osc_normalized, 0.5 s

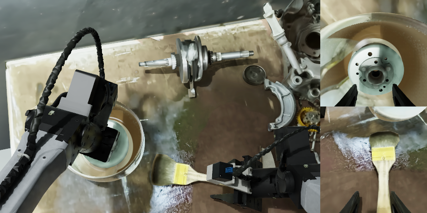R 146 -110 29, 11 74 -66, 98 -19 -5, 47. L 249 134 74, 17 -8 -98, -42 -91 0, 54. Camera 51 19 822, 33 -2 -94, -7 -100 0

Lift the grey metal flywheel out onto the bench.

[-0.001, 0.002, -0.074, -0.006, 0.000, -0.002, 0.01, 0.001, -0.003, -0.097, -0.002, -0.011, -0.004, -0.14]
